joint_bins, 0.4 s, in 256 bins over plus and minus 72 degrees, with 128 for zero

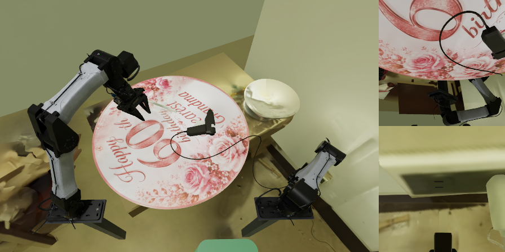R joints -48 187 70 72 11 11, 241 -713 -76, 32 -64 -70, -89 -45 0, 12. L joints -30 117 123 -93 32 -87, 292 128 479, -22 -48 -85, 84 -53 9, 36. Camera -198 -29 1120, 56 -1 -83, -2 -100 0

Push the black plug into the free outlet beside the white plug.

128 128 128 128 128 128 0 128 128 128 128 128 128 98
